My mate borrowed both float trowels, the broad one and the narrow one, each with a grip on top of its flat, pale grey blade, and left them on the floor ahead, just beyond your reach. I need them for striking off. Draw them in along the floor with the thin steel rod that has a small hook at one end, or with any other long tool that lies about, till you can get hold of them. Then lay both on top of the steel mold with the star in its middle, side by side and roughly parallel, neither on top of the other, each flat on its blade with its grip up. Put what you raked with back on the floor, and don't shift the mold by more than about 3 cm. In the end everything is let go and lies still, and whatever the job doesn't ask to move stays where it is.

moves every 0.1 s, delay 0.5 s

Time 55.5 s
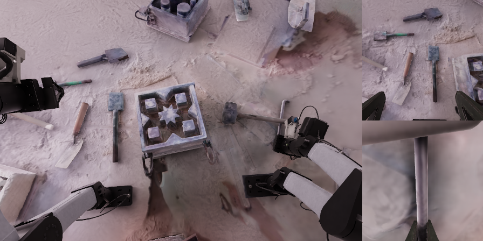C574 R605700282503598522597502475012 L414612301496587549599499510092

R533474528503495497490
R527472541504497498490
R522474548505499498490
R514479546504501499490
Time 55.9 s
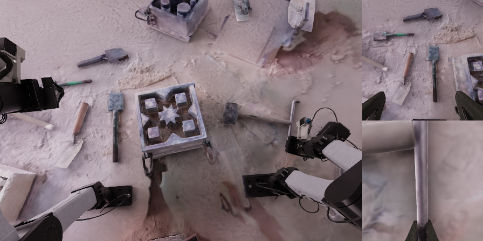C574 R617701281503598521597502477012 L414612301496587549599499510092

R508483546503503500490
R506485548503505500490
R505485551503506500490
R504486552503506500490
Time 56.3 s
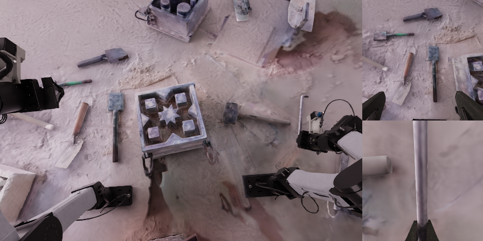C574 R625695289504598521598500481012 L414612301496587549599499510092

R503488553502507500490
R501490553502507500490
R502491539502506500490
R502490539502506500490
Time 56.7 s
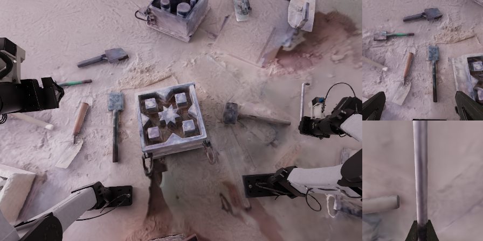C574 R626692302505598520598499480012 L414612301496587549599499510092

R501490543502506501490
R500490553503505500490
R500490541503504500490
R500490540503505500490
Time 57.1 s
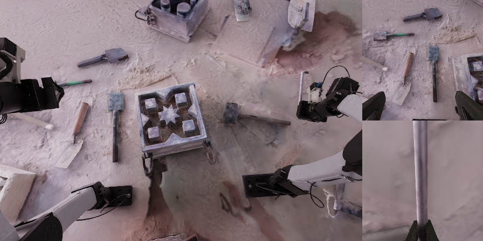C574 R625692316505598519597499477012 L414612301496587549599499510092

R500490544502505500490
R499490553502505500490
R499490541503504500490
R500491541503504500490
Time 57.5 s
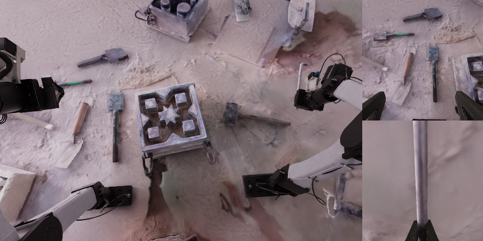C574 R625692328505598518597500474012 L414612301496587549599499510092

R500492542502505500490
R499494548502505500490
R497498542502504500490
R498500535502504500490
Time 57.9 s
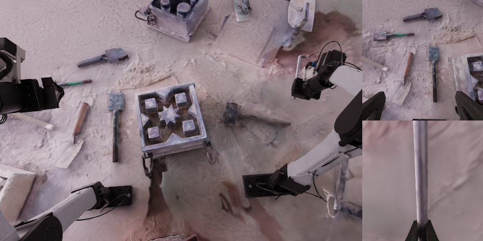C574 R624692339505599516596500472012 L414612301496587549599499510092

R499501528501503500490
R500499522501503500490
R500499520
R500499518502502500490
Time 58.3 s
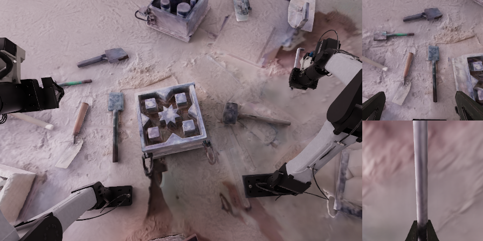C574 R623693350505599515595500469012 L414612301496587549599499510092

R499499517
R499500516501501500490
R498499515
R499499516501501500490
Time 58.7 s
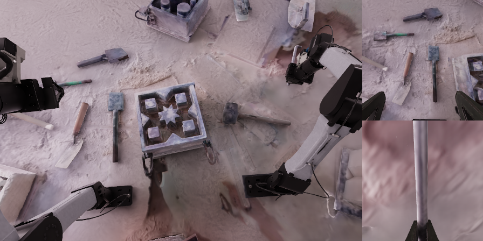C574 R623696355505599513594499467012 L414612301496587549599499510092

R499499514
R498499512
R498499509
R498499509
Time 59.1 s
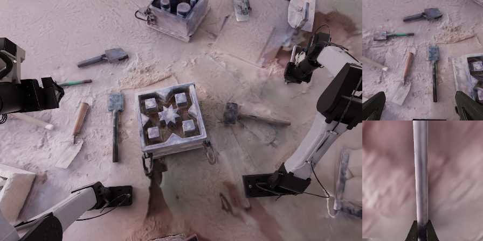C574 R623698357505599511594499466012 L414612301496587549599499510092

R498499509
R498499509
R498499506
R498500504
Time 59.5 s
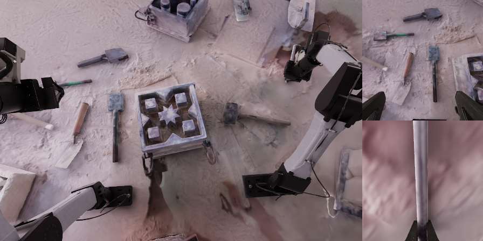C574 R623698358505599511594499465012 L414612301496587549599499510092

R498500502
R499500502
hold
hold
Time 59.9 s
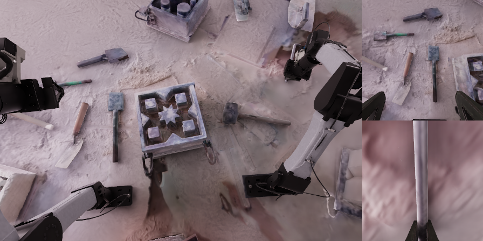C574 R623698360506599512594499465012 L414612301496587549599499510092

hold
hold
R500499500500500501527
R500499500500500501527
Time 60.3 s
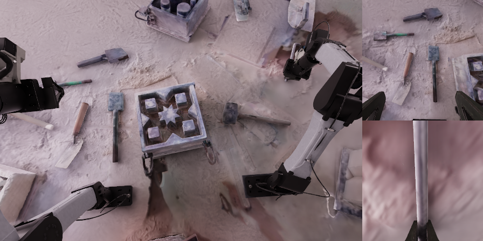C574 R623698360506599512594499465012 L414612301496587549599499510092

R500496500501500500519
R500493500
R501484502504500499500
R501476505508500498500
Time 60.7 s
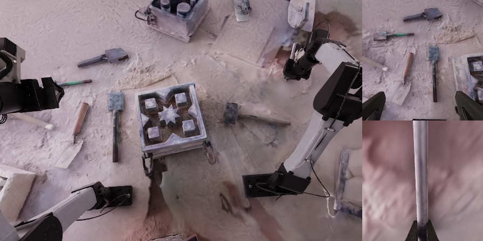C574 R623698360506599512594499465019 L414612301496587549599499510092

R501474504513500496500
R500473499517500494500
R498475494519500493500
R497480490520500492500
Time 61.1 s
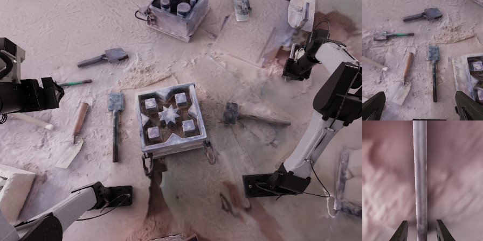C574 R623697361506599512594499465038 L414612301496587549599499510092

R497485487519500492500
R497488485518501493500
R498489485517501492500
R498488486518501491500
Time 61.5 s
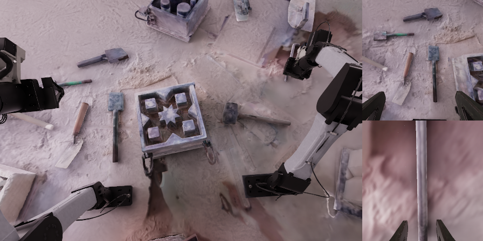C574 R624694364511594531594500465038 L414612301496587549599499510092

R498488486518501491500
R499489485517501491500
R500490485517502491500
R500491485517502491500
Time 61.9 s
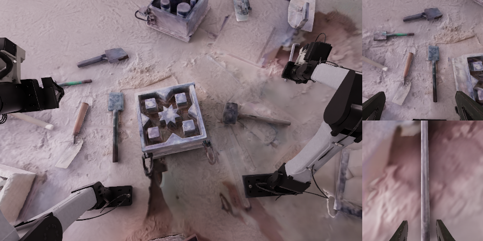C574 R623692363518583553594501466038 L414612301496587549599499510092

R500493487510501494500
R500498487502501497500
R501500489
R501498491
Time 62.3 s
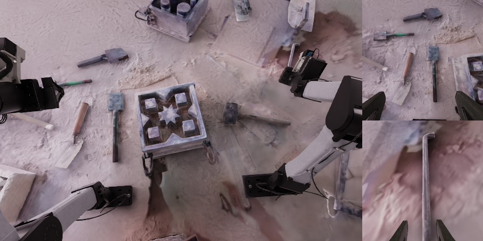C574 R622690362525565572594501466038 L414612301496587549599499510092

R501498491
R501498491
R502496494
R502492498
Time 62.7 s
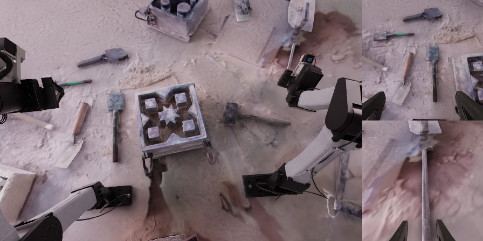C574 R622689361528557577594502465038 L414612301496587549599499510092

R502491500
R501493501
R501497500
hold
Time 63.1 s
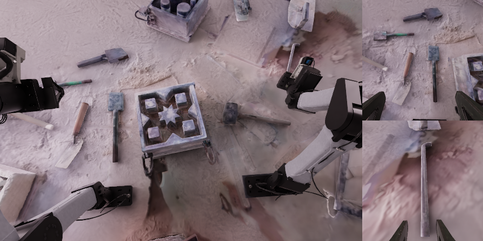C574 R622691359528559576594501465038 L414612301496587549599499510092

hold
hold
R501508503
R502514505
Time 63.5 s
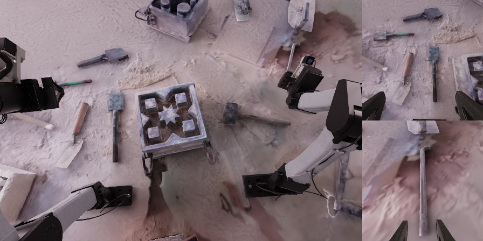C574 R622689359529557577594500465038 L414612301496587549599499510092

R503520505
R502523503496500501500
R501523504496500501500
R502518507
R503519508
R503518508
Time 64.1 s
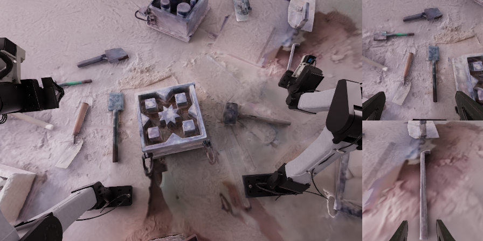C574 R622688360530555578594500465038 L414612301496587549599499510092

R503516509
R503516509
R503515508
R503513507
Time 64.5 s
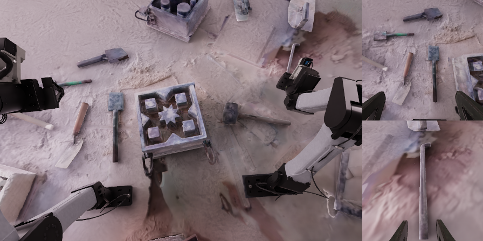C574 R622693360529557577594499465038 L414612301496587549599499510092

R502510506
R502509506
R502509506
R502509506
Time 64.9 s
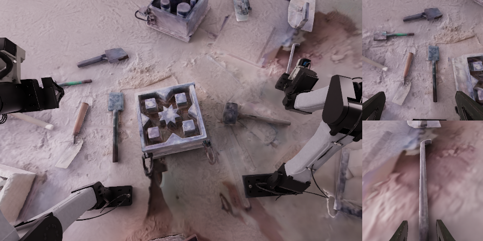C574 R623695361529557577594499465038 L414612301496587549599499510092

R501508503
R500506501
R499506499
R499505498
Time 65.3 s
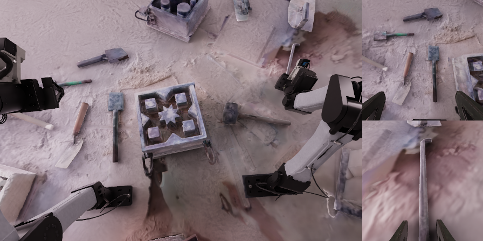C574 R623696362529557577594499465038 L414612301496587549599499510092

R499505498
R499505498
R499505498
R499505497
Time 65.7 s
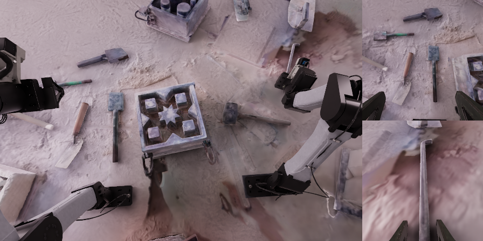C574 R623696363529556577594499465038 L414612301496587549599499510092

R499504497
R499504497
R499504497
R499504497498500501462
R499504497498500501462
R498504498498500501487
R499503498499500501489
R499502498499500501489
R499502498499500501489
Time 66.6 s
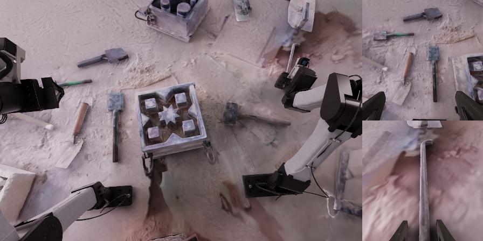C574 R624696363530556577594499465013 L414612301496587549599499510092

R500488503502500500490
R501474507505500499490
R500465517506501499490
R498455528507501498490
R498453540507503498490
R494451548507503498490
R494450549509503498490
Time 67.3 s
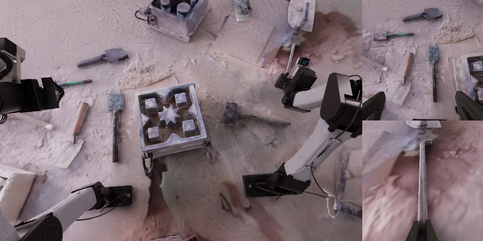C574 R624696363530556577593499464011 L414612301496587549599499510092

R496450552510505498490
R499454550509506498490
R500456548508507498490
R502458537510506498490
